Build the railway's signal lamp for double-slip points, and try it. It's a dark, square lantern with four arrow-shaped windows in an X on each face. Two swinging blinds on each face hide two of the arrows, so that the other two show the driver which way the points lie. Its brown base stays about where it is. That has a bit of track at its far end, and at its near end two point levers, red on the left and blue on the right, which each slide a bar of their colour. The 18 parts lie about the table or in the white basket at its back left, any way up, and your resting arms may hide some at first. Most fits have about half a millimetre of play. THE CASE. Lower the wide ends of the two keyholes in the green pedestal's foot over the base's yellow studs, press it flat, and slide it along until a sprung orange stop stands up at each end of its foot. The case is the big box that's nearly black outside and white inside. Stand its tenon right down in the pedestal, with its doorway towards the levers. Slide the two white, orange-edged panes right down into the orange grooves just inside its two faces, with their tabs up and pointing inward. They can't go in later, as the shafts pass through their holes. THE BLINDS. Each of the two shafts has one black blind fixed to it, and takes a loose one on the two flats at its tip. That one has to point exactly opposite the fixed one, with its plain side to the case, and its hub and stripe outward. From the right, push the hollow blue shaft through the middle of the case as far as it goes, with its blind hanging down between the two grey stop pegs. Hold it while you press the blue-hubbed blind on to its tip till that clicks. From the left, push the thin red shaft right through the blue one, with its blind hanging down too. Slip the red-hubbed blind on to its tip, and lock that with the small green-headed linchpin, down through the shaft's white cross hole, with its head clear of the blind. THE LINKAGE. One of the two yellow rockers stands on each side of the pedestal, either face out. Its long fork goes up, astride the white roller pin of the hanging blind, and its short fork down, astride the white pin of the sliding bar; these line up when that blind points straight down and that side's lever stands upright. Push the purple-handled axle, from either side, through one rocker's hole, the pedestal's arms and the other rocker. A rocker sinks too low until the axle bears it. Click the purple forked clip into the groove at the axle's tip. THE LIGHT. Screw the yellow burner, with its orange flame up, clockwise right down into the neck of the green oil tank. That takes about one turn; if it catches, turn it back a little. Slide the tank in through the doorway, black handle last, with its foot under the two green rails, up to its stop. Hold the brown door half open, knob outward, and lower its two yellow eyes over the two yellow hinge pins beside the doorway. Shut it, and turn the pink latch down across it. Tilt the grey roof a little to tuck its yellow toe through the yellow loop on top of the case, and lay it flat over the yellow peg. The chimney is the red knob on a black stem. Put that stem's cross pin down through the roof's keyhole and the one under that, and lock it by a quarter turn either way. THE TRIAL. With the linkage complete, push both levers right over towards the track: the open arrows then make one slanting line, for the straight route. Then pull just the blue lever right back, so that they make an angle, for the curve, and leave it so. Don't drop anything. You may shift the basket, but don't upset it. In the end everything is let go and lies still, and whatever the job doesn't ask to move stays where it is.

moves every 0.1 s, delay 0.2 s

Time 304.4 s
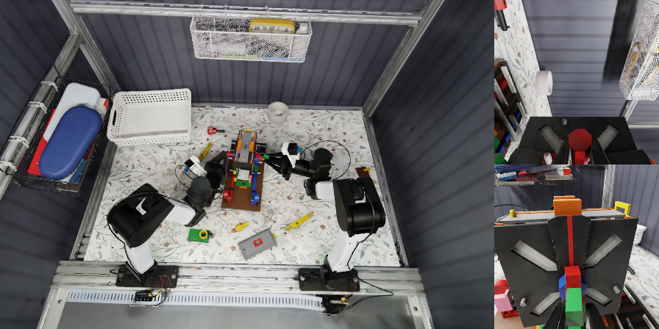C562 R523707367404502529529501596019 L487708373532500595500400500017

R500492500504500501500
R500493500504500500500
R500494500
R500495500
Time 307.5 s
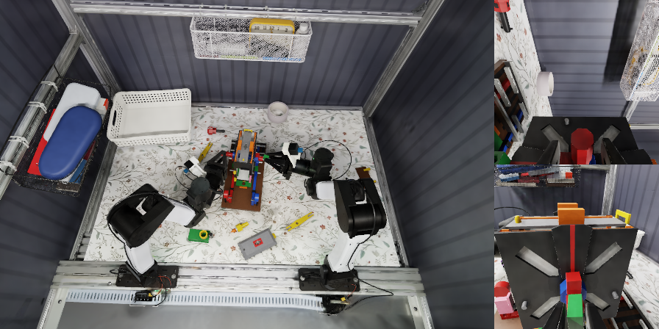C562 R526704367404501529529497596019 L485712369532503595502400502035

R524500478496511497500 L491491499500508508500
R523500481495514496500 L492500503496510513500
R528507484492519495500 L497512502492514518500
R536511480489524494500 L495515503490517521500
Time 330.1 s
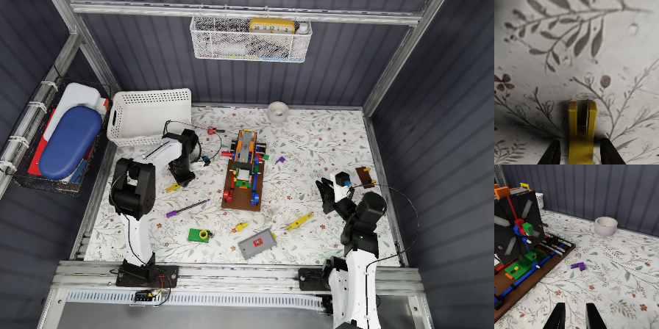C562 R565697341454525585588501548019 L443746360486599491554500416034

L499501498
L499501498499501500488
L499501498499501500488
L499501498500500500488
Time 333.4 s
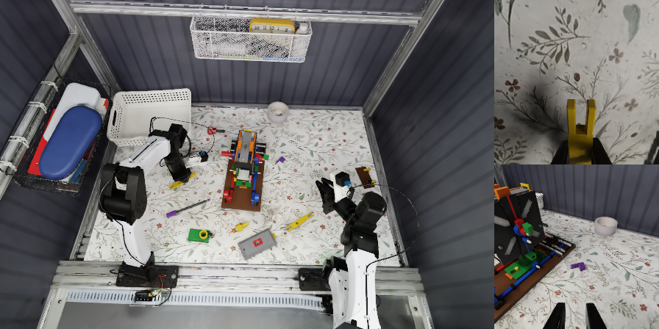C562 R565697341454525585588501548019 L448739360516598493543487411019

L534469514513511469500
L534469514513510468500
L534469513513510468500
L533469513513510468500
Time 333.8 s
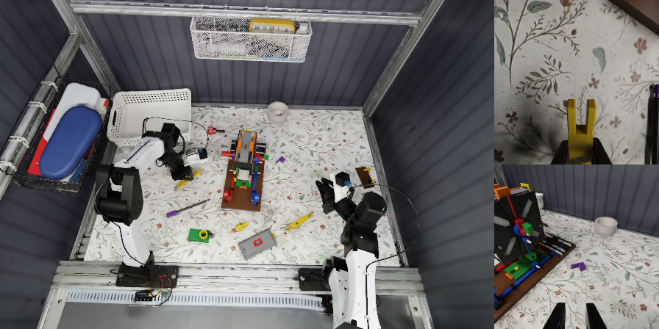C562 R565697341454525585588501548019 L454736362540592496533482407019

L533469513513511468500
L533471513513511468500
L533474513512511468500
L532478513511511468500
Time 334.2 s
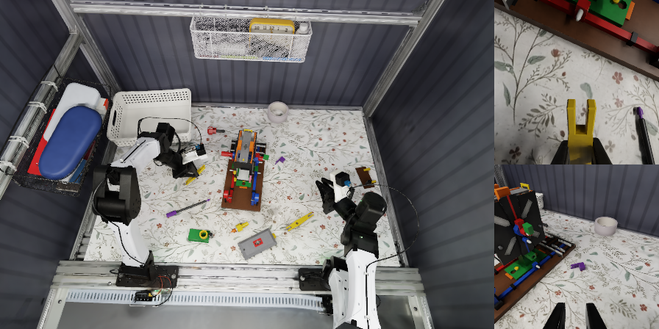C562 R565697341454525585588501548019 L462731365565576498519481404019

L531479514511510467500
L530477516511510467500
L529475519512510467500
L529475519513510467500
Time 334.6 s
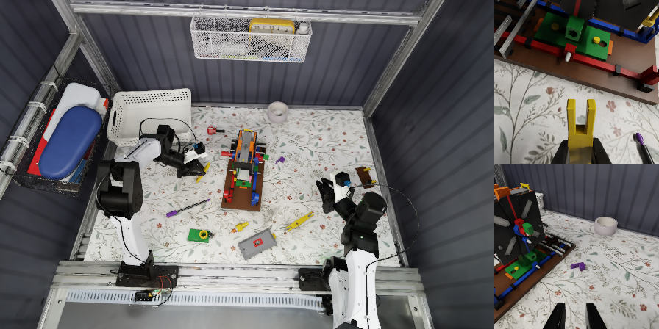C562 R565697341454525585588501548019 L469731367582557495507481402019

L529477517513510467500
L529478514513510468500
L528479512512509469500
L521480508509507476500
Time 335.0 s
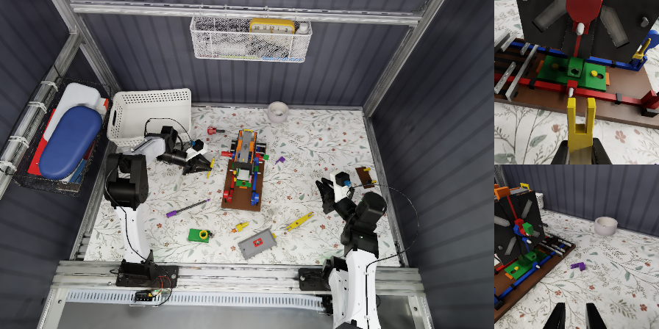C562 R565697341454525585588501548019 L475729372594533492495488401019

L522481503507505483500
L521482500505503489500
L521483500504502492500
L519482500503502493500
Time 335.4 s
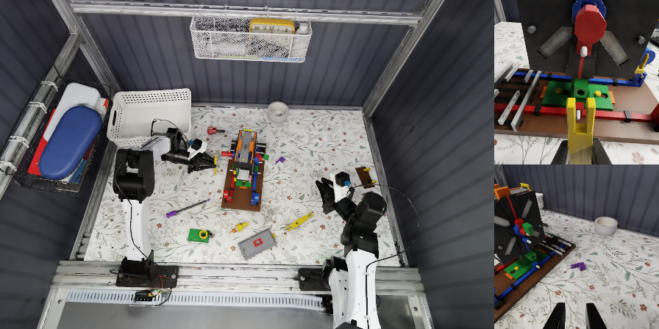C562 R565697341454525585588501548019 L479729373597521489490493401019

L518483501503502496500
L518483501503502497500
L518483500503502497500
L515483501503502497500
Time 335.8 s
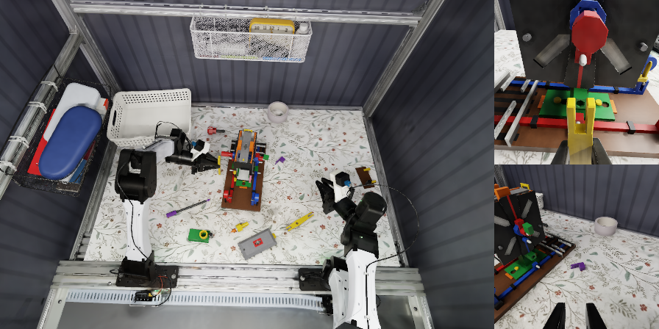C562 R565697341454525585588501548019 L482729372598518489490493401019

L512483501504502498500
L510483501504502498500
L508483500503501498500
L507483500503501498500
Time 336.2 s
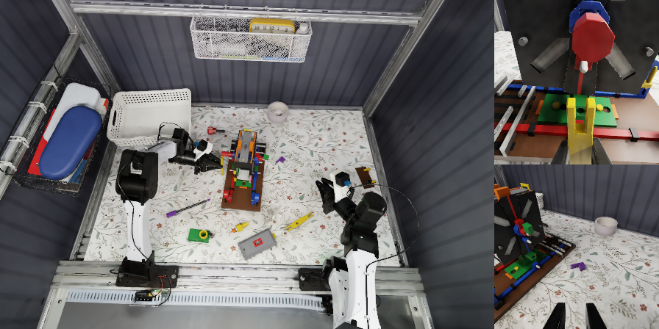C562 R565697341454525585588501548019 L484729372598518489490493401019

L507483500503502498500
L507484501504502498500
L504485502504501498500
L502487502503500498500
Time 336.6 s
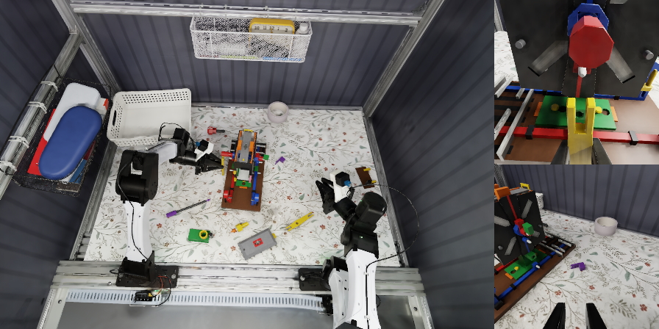C562 R565697341454525585588501548019 L485728372598518488489493401019

L500491502
L500496501
hold
hold
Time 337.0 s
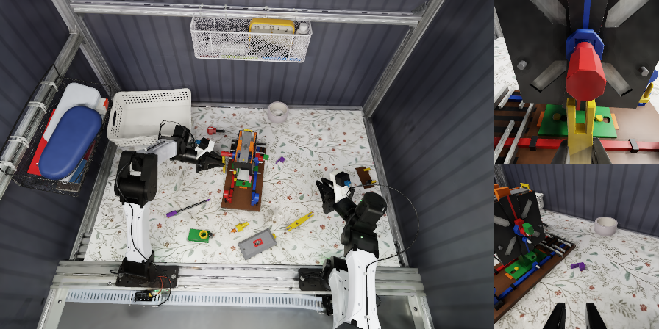C562 R565697341454525585588501548019 L486724372598517488489496401019

hold
L502501499500501498500
L504502498501501497500
L505502498
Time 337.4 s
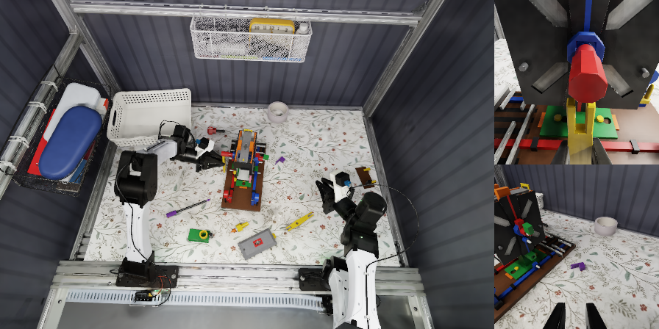C562 R565697341454525585588501548019 L486724373598517488489497401019

L506503498
L507502498
L507501499
L506500499
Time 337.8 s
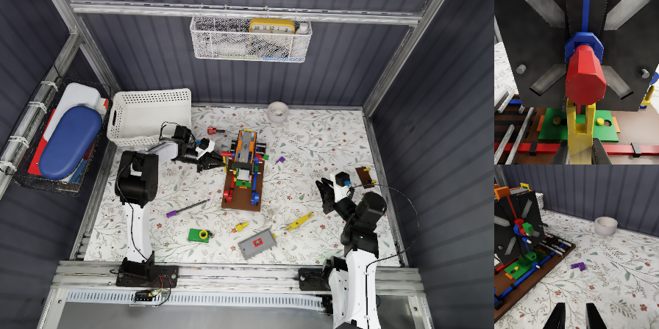C562 R565697341454525585588501548019 L487725372598515488488497401019

L506498500
L504497500
L503497499
L502498499
